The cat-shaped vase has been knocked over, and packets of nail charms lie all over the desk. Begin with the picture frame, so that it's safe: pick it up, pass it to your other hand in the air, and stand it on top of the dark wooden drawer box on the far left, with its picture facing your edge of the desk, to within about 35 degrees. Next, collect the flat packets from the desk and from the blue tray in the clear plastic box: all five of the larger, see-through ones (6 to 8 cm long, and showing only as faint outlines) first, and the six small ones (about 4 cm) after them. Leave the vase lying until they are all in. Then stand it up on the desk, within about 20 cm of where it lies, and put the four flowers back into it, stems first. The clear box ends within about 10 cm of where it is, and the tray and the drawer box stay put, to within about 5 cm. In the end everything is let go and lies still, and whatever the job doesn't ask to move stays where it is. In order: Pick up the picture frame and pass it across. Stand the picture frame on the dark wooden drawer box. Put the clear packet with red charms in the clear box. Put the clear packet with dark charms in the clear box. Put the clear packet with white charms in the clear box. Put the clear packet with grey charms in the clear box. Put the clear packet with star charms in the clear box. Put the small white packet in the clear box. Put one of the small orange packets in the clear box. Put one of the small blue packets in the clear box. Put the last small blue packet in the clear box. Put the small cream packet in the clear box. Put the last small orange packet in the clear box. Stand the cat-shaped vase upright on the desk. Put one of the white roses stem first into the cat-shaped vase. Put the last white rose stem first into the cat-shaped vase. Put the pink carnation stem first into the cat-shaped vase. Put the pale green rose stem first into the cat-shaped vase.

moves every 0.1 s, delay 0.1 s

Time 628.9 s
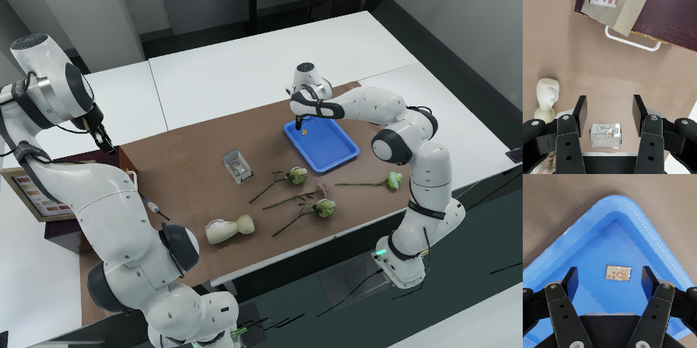C559 R546770487505600502521497598068e609671391 L384673378500600499445501584049e440649286

R518544495497508504500
R506544489497505504500
R501535488497503504500
R501525489497503504500
R502513490497503504500
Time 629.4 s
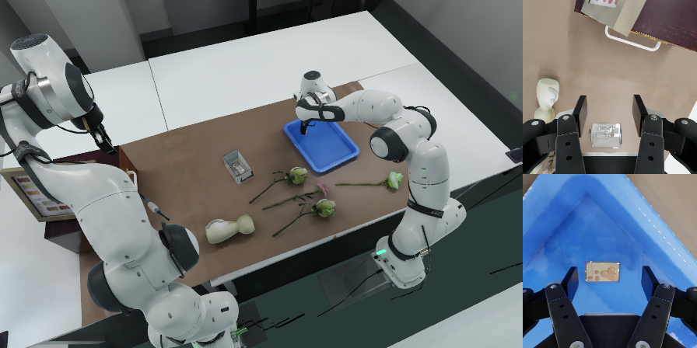C559 R553784490505600502527497596068e609674394 L384673378500600499445501584049e440649286

R502505490497503504500
R502500490497502504500
R502499490498502504500
R502499490498502504500
R502499490498502504500
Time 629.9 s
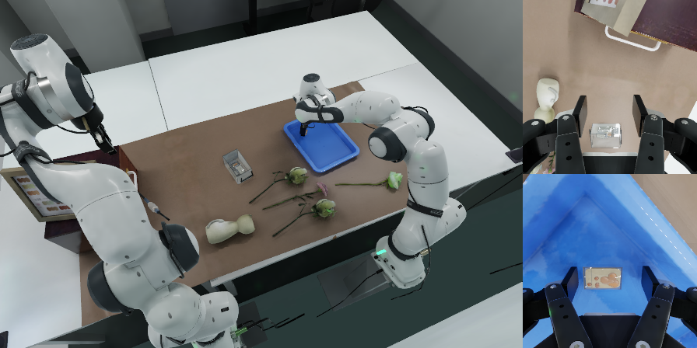C559 R553787490505600501528497596068e609675395 L384673378500600499445501584049e440649286

R504499490498502503500
R505498492498501502500
R506496494
R505496495
R503497497
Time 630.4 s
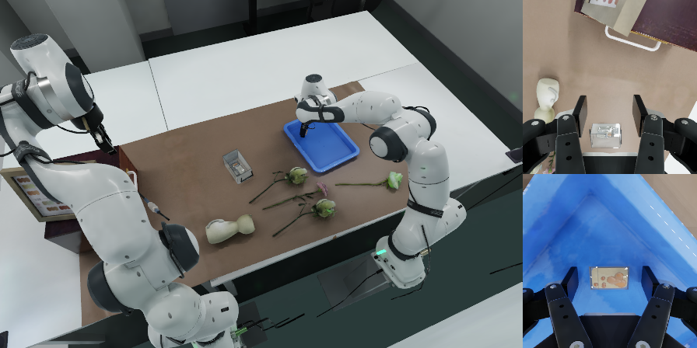C559 R553787488502600499531500595068e610675395 L384673378500600499445501584049e440649286

R500498499
hold
R498501501
R498502501
R499502502
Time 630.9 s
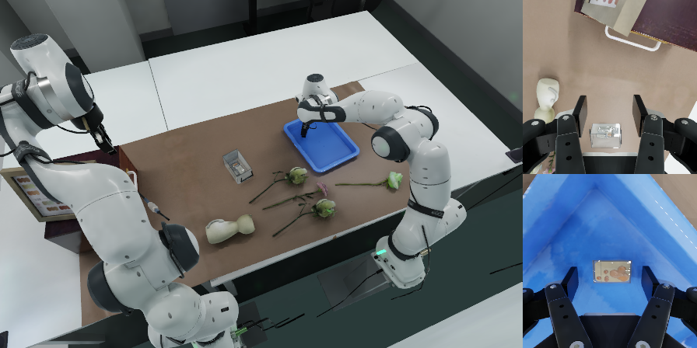C559 R553786487502600499530500595068e610673394 L384673378500600499445501584049e440649286

R499502502
R499502502
R499501502
R499502502
R499502502
R499501502500500500460
R499501502500500500460
R499501502500500500460
R499501502500500500468
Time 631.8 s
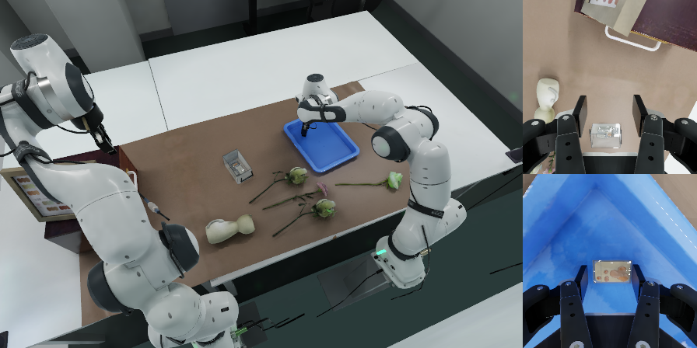C559 R553786487501600499530500596044e610673394 L384673378500600499445501584049e440649286

R499502501500500500477
R499502501500500500478
R499502501500500500478
R499502501
R499502501
R499502501
R499502501
R499487501
R499473501
R493453497500498500490
R489436491499497500490
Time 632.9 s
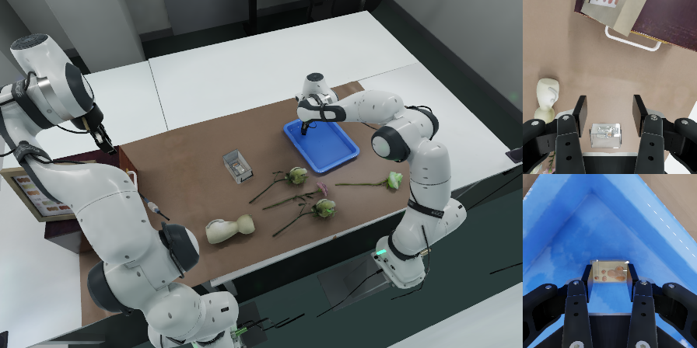C559 R552785488501600500529500596038e610673394 L384673378500600499445501584049e440649286

R473433477499491501490
R459435464499487501490
R445451452500482501490
R437466445500480501490
R433478443500478500490
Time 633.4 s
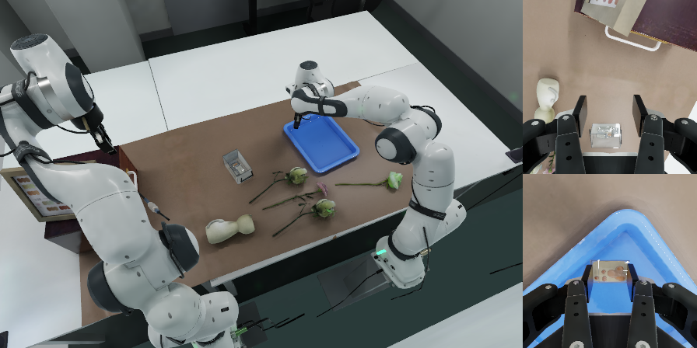C559 R537766481497600499516501599038e610669389 L384673378500600499445501584049e440649286

R434484444500478500490
R436487447500477500490
R436489451501477499490
R435492454501477499490
R433496456502477499490
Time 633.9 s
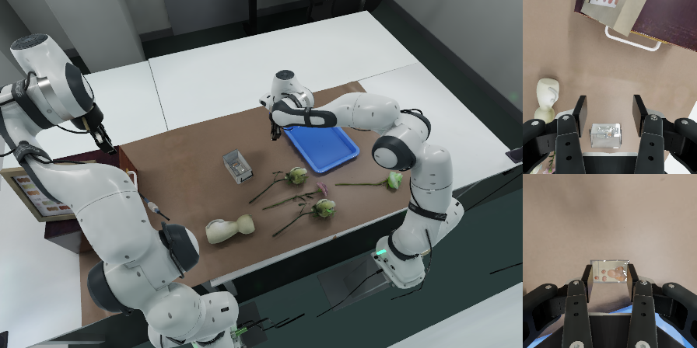C559 R509762458492600496487502599038e603670384 L384673378500600499445501584049e440649286

R431499458502477499490
R430502460502477499490
R430503461503477498490
R430503462503478499490
R441503470503481498490
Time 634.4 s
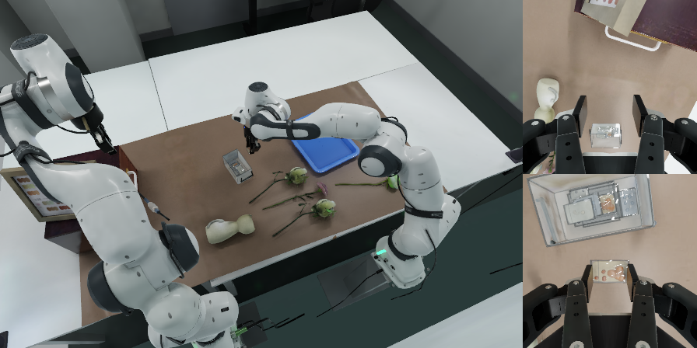C559 R482762438489599492458503591038e592679383 L384673378500600499445501584049e440649286

R452501477503485498490
R472500491504490498490
R486497500504495498490
R497496504505497497490
R502493504505498496490
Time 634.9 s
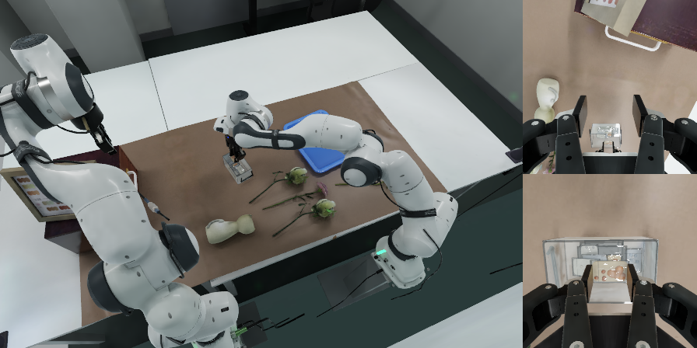C559 R466765430488599489445503584038e581692382 L384673378500600499445501584049e440649286

R504493501505498496490
R504493500504499496490
R502495498504499497490
R501497497503500498490
R501498497
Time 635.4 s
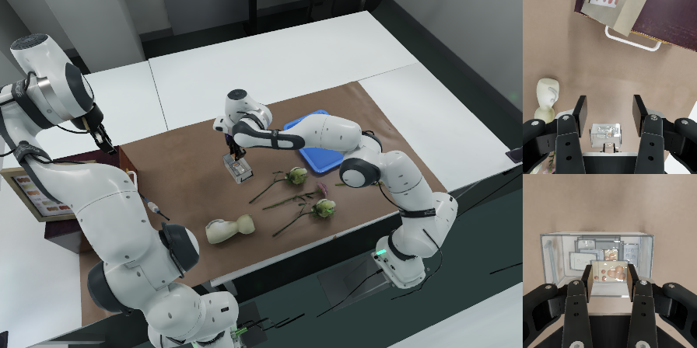C559 R467763431490599492444501583038e580693382 L384673378500600499445501584049e440649286

R502499499
R503499500
R503499501
R503499501
R503499501
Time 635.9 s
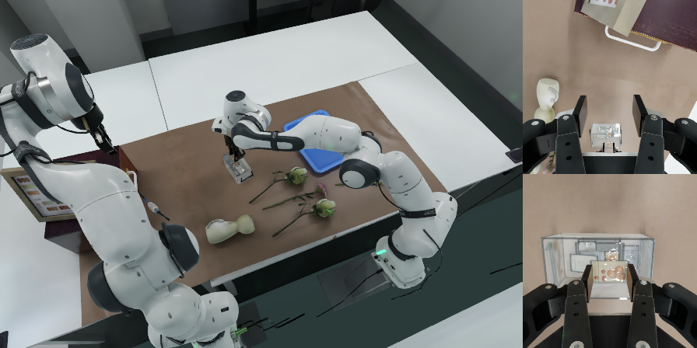C559 R466763430491599493444500583038e580693381 L384673378500600499445501584049e440649286

R503499500
R502499500
R502499499
R502500499
R502500498
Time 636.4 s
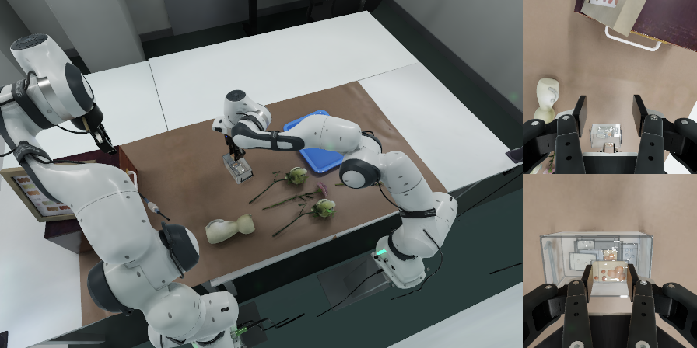C559 R467763431491599494445500583038e580693381 L384673378500600499445501584049e440649286

R502501498
hold
hold
hold
R498500501
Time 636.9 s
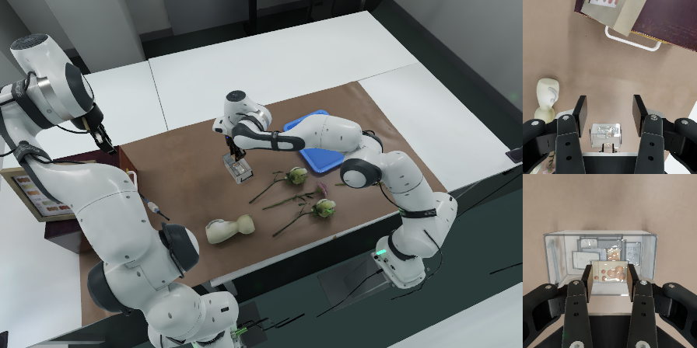C559 R468763430492599494444501583038e581692381 L384673378500600499445501584049e440649286

R498500501
R498500501
hold
hold
hold
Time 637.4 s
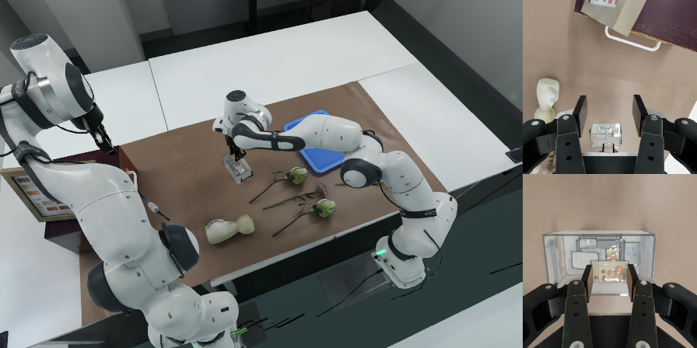C559 R468763431491599494445500583038e581691381 L384673378500600499445501584049e440649286

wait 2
R499512499
R499523499
R499532499
R499536499
R499527500
R498517501
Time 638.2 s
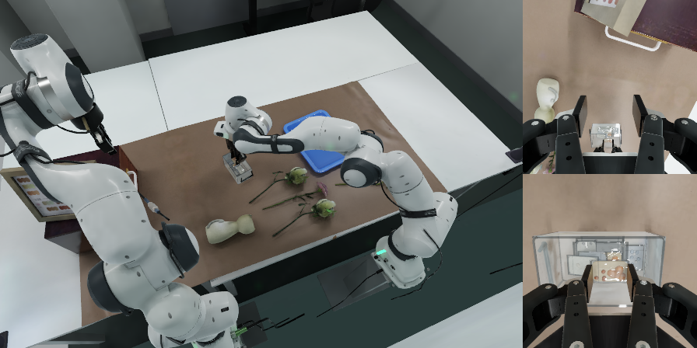C559 R468770430491599494444500583038e581692382 L384673378500600499445501584049e440649286

R497508502499500500514
R497503502500500500510
R496502502500500500510
R496502502
R496502502
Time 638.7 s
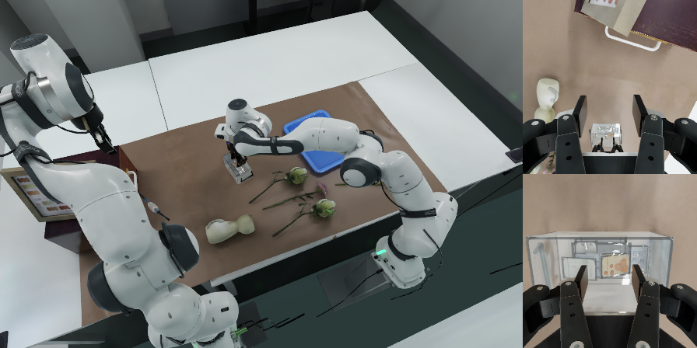C559 R468773430492599494444501583049e581692382 L384673378500600499445501584049e440649286

R496502502
R497502502
R497502501
R498501500
hold
